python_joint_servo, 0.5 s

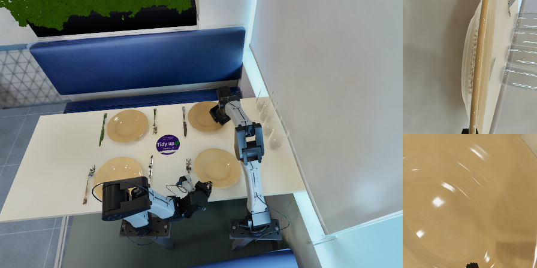R joints 13 140 122 -50 -13 64, 540 -72 49, 30 29 -91, -68 -60 -42, 0. L joints -75 87 13 41 -37 -110, 175 -42 55, 75 -50 -43, 35 -25 90, 3. Camera -164 -29 972, 55 3 -83, 2 -100 -2
right.servo_j([0.224, 2.446, 2.122, -0.875, -0.218, 1.109])
right.gripper.move(0.000)
left.servo_j([-1.314, 1.514, 0.229, 0.717, -0.642, -1.923])
left.gripper.move(0.003)

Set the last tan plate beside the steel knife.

left.servo_j([-1.314, 1.509, 0.235, 0.714, -0.637, -1.922])
left.gripper.move(0.000)
